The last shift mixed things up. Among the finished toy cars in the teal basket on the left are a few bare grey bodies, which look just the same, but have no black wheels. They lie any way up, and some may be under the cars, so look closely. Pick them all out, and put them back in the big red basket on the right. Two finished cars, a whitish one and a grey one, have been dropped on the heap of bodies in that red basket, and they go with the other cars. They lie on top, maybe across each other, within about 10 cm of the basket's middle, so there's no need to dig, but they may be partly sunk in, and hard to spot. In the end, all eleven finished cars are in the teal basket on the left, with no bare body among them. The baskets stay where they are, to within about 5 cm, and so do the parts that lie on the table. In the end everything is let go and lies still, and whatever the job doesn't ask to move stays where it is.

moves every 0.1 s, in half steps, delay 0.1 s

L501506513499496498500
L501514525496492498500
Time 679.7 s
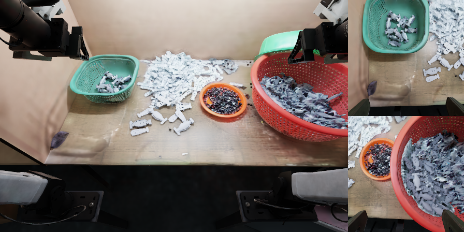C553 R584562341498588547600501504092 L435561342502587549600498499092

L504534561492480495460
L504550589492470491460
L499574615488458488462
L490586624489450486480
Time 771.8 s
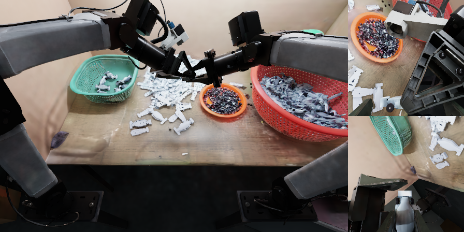C553 R508583351412546510535579450024 L510583351580560501546440435086

L502510492
L500508493
L500508493
L500508493
L500508493498500501494
L500508493498500501494
L500508493498500501488
L500508493498500501488
L500508493498500501488
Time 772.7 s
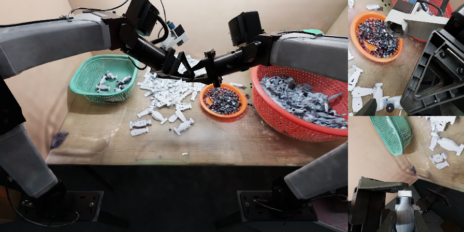C553 R508583351412546510535579450024 L510584350580560501546440435073

L501504495498500501488
L501500497499500503488
L499500498499498503488
L499500498501498502488
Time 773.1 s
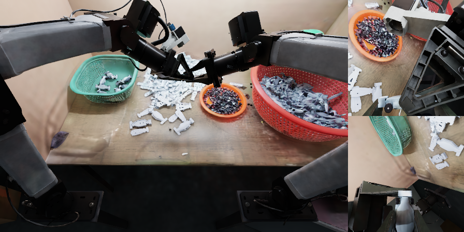C553 R508583351412547511536579450024 L511584350580560500546439435062

L499500498501498502494
L499502498499498503494
L499500498499498503494
L499500498501498502504
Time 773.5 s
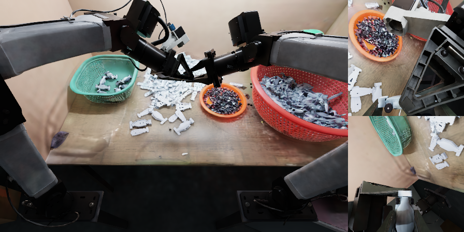C553 R508583351412547511536579450024 L511584350580560500546439435062

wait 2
R503496498498500501519 L495498499
R506494499498500501519 L492496498
R527490502499502498511 L477486504499496503500
R543486505500504496500 L462476511499494503500
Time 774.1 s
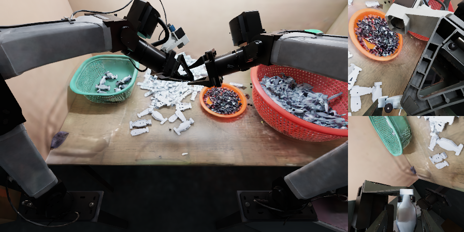C553 R510583351412547510535577447042 L510585349579561499547439436062

R570490524497516488500 L443474537500484507500
R588494538497526479500 L425468566502472511500
R615512557493542465500 L407478606501454518500
R637532570487554452500 L398496633498440524500
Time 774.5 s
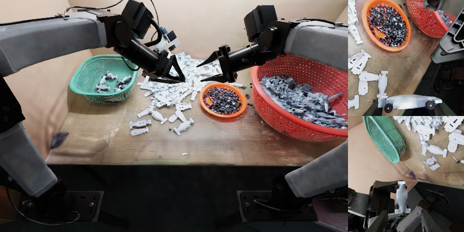C553 R524581356418555518534570437042 L501586354574567504558439446062

R658550566478560443500 L383524644491426531500
R672560558472564437500 L369548643482420536500
R683558538466564434500 L355550633480416537500
R691552519465564433500 L348542628486416536500
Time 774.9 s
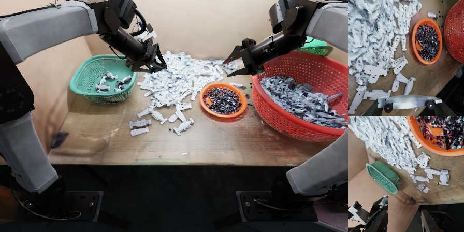C553 R549586363445578529528550418042 L483593374556580520582448478062

R701540497462564432500 L336534616489414537500
R707534479459564431500 L326534606489414537500
R705522457456562431500 L322536592489416537500
R703512442454558430500 L323538582491418536500
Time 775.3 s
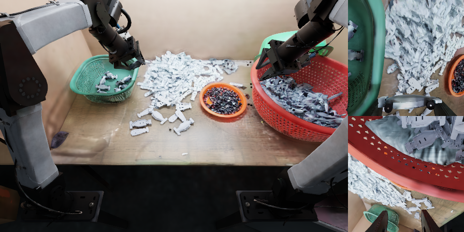C553 R575589361475594524513527405042 L462599387534589530591461513062

R689506430454552434500 L343550568491430531500
R678502427453546437500 L363560559490442527500
R647520443456536449500 L397568545491458520500
R622538462458526460500 L423568534490472515500
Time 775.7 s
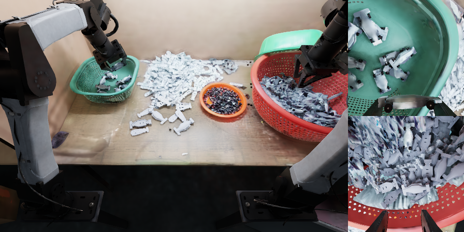C553 R605589350509600501489502401042 L440612397509595529585477547062

R587574486460516475500 L449548528494482510500
R563596500461510486500 L461528528500488507500
R544602507466508494500 L468506524505490504500
R536596509472506496500 L470494525508492505500
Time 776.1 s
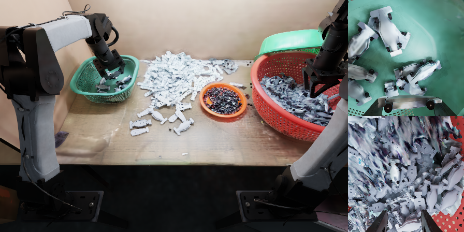C553 R614600350513598482483485403042 L437620398506597524584482552062

R529570506481506495500 L472490519506494506500
R524548502487504494500 L473492516505494504500
R521524499492502491500 L473492516505494504500
R517514497494502490500 L473492516505494504500
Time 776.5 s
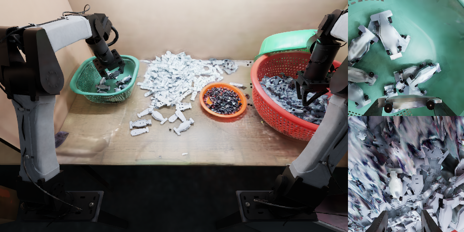C553 R617611351510596473482475405042 L436620398505597525583482552062

R516510495494502490500 L473492516505494504500
R514510496495502491500 L473492516505494504500
R514510496495502491500 L473492516505494504500
R514510496495502491500 L477492516505494504500
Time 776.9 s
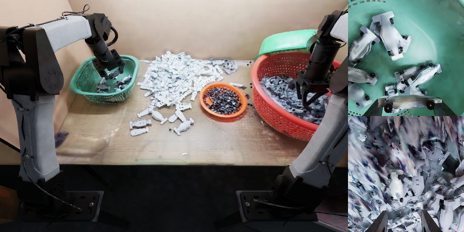C553 R617611351510596473482475405042 L435620399505597525583482553062

R514510496495502491500 L487494510
R514510496495502491500 L496500505
R511510496493502492500
R509508495495500496500
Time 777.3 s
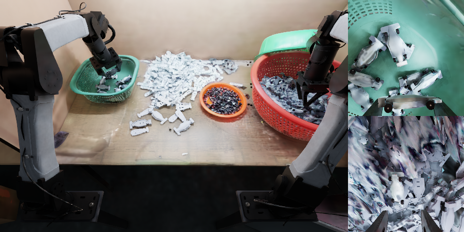C553 R618612351513595472481475405042 L433619400503596527582482554062

R505504497
hold
hold
hold
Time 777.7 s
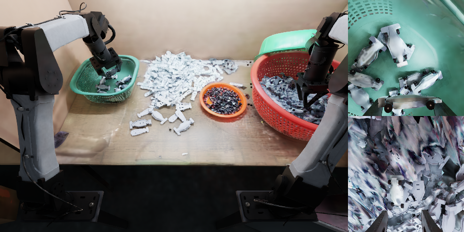C553 R618612351513595471480474405042 L433619400503596527582483554062

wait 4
R500510500497496502500 L503508501497502499500
R498520501495494503500 L503516501
R499538503491490508500 L504536500496502500500
R499552503487488510500 L505550497493502500500
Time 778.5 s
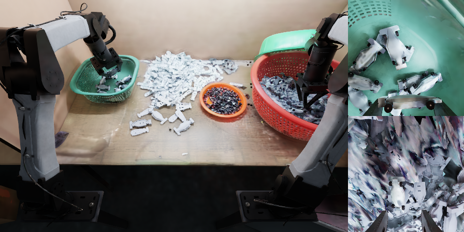C553 R619614351514595470482473405042 L433620402503596528582482554062

R498556501486490511500 L504560495491502501500
R497550499487494510500 L505566492488502500500
R496534500492496507500 L504554491488502500500
R497522502496496505500 L505542488491502501500
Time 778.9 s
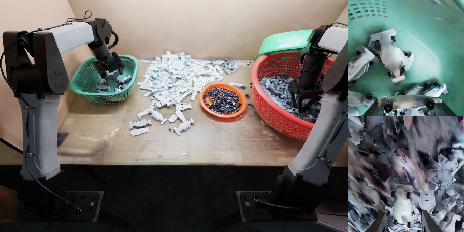C553 R619623351511593464486465407042 L433628403503597525582484555062

R497512502 L504522491
R496508500 L504510491
R496508500 L503510486
R496506500 L503510486
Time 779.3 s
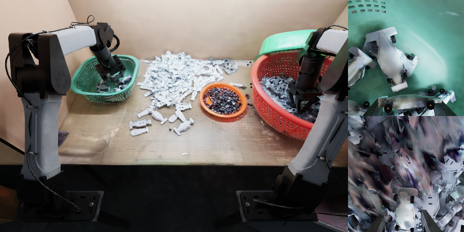C553 R619624352511593464487465407042 L433630404503597525582484555062

R496506500498498504494 L503510486496502500515
R496506500498498504494 L503512486496502500515
R496506500499498503488 L503512486496502500509
R497506502499498503488 L502512485493502500500
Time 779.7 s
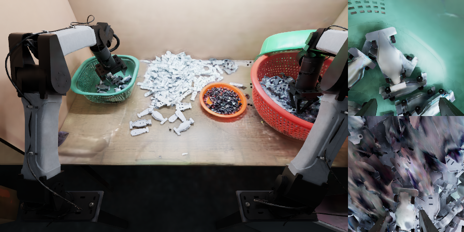C553 R619624352511593464487465407032 L433630404503597525582483555075

R495506499499498503488 L504512484493502500500
R496506500499498503488 L502512485493502500500
R497506502499500503488 L502512485493502500500
R495506503499500503494 L502512485493502500500
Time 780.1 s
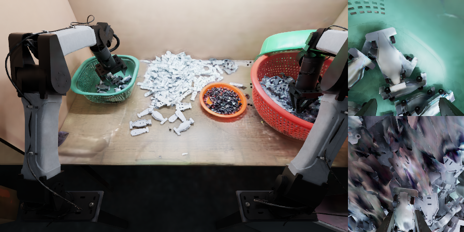C553 R619624351511592463487464408026 L433630404503597525582483555075

R496492505504500500494 L505492488499502498500
R498480508509498499494 L504472491503502498500
R498474508511498498504 L505462492
R498468508512498497500 L504456495506502499500
R498464508512500497500 L505446497509502499500
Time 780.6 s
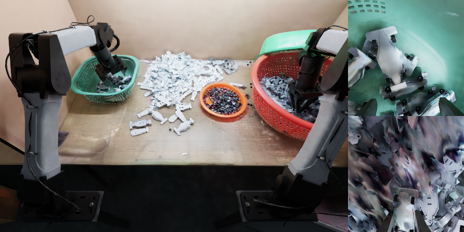C553 R619624351511592463487465407025 L433630404503597525582484555075

R497458507512500497500 L504436500512502497500
R497448507516500495500 L505420501515502498500
R498440508518498494500 L505408501520502498500
R498430508522498494500 L505400501521502497500
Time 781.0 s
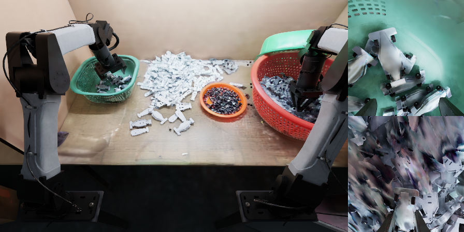C553 R620621352512593467486468406024 L433626404503596528582482554075

R497428507522498494500 L504394500521502497500
R495460503512500497500 L504446495511502498500
R496494500501500502500 L504498491499502498500
R495506499 L503512489
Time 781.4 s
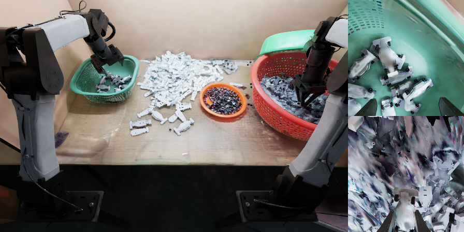C553 R620616353514595472486474405024 L433618405503594534582478553075

R495504499 L503510489
R496504500 L503510489
R494502501 L503510489
R496502500 L503510489
R496502500 L503510489
R495502503 L504508491
R494502501 L503504493
R496502500 L502500496
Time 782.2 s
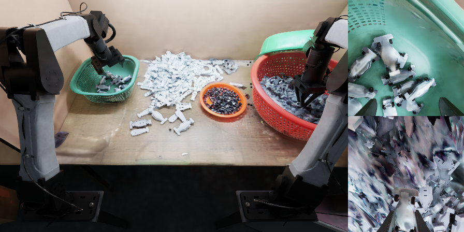C553 R620616353514595471486473405024 L433619404503595532582479553075

R496500500 L503500498
R496502500 L503496498
R494502501 L503496498
R496502500 L503496498
R496502500 L503496498
R496500500 L503496498
R496502500 L502496499
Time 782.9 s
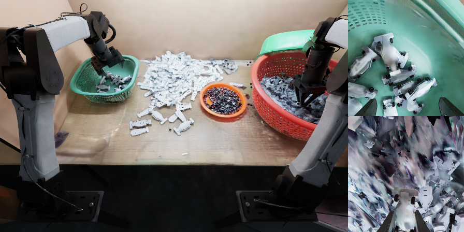C553 R620616353514595471486473405024 L433620404503595532582479553075

R494502501 L503494501
R496502500 L503494501
R496500500 L503494501
R496502500 L503494501
R494502501 L503494501
R496502500 L503494501
R496502500 L503494501
R496502500 L501494502
R496500500 L501494502
R496494500501498502500 L507482496502504499500
R495486503504498500500 L513470495505510497500
R489458504514496501500 L529434483511524491500
R481432507523494500500 L545400471517538485500
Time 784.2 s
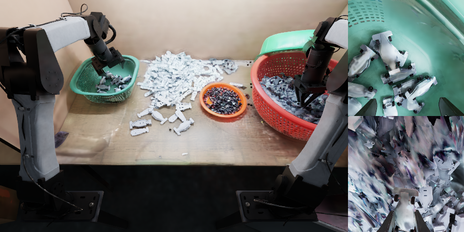C553 R620616353514595471486473405024 L434620402506595530584479551075

R463388508540484504500 L573368459524556478511
R445354509552478506500 L595358448529570474511
R413352510559466516500 L621376430529588471505
R389368513560456523500 L641398416530600468500
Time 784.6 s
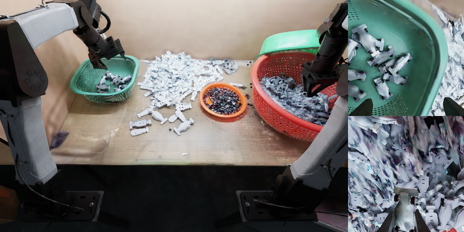C553 R617597354516599496491497400024 L445600396527589538591464521086

R354414529550444533500 L645412404532604467500
R332448539542438540500 L642410402535604465500
R313480546533434548500 L633400391542602461500
R301492542529432553500 L626392383549602457500
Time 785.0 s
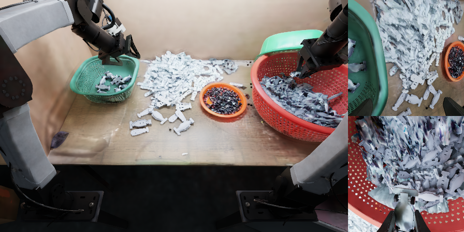C553 R596587361500597523516522404024 L465590381557577528582450471086

R293486528529432557500 L614388374552600455500
R289476514528430558500 L603386369555596451500
R290464495527430561500 L593398370554588449500
R290456480527430561500 L584408375551582449500
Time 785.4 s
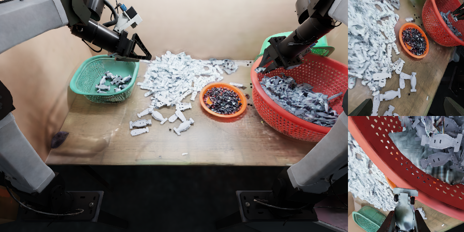C553 R567588368468590529538541417024 L480576363581557512546450427086

R297450460525428562500 L576444401535564458500
R301444444523428563500 L573476427524550467500
R310442427519428563500 L565514457507532480500
R319442415517428564500 L560536476494518490500
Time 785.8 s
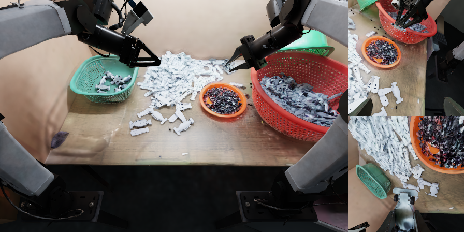C553 R542585366440576524548558435024 L491571353590543498518457411086

R340454411511432561500 L545538490488510495500
R360464409504436558500 L534544491479504501500
R386478419497444550500 L520530495482502501500
R406492428492452545500 L515516494487502501500
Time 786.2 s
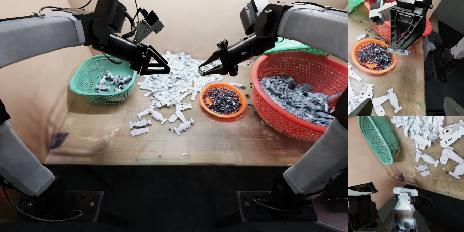C553 R517582356417555503548575455024 L497576352591540493512456411086

R432502445491464536500 L510510494490502499500
R451504452490472527500 L509510495490502499500
R469494463493480520500 L509510495491502501500
R475492470496484516500 L509510495491502501500
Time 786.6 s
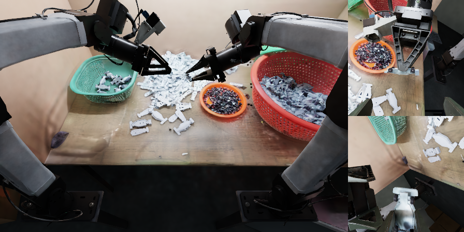C553 R510583352412546491545579459024 L497576352591540493512456411086

R482492474497488514500 L510510494493502500500
R483494475495488512500 L509510495493502500500
R483494475497490511500 L509510492491504501500
R483494475496490509500 L508510493491504501500
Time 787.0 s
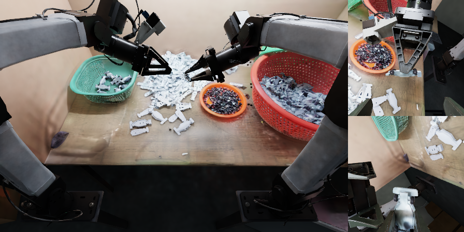C553 R510583351411545490545580459024 L497576352591540493512456411086

R483494475496490509500 L509508495493504500500
R485494474496490509500 L510506497495504499500
R486494476496490509500 L510506497495504499500
R486494476494490510500 L510506497495504499500
R486494476496490509500 L509506495495504499500
R486494476494490510500 L510506497495504499500
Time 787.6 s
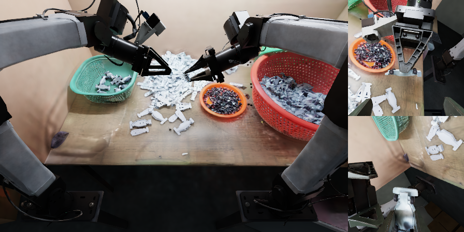C553 R509583351411545490545580460024 L497577352591540492512455412086

R486494476494490510500 L509504495
R486494476494490510500 L509500495
R486494476495492508500 L509500495
R486496476495492508500 L509500495
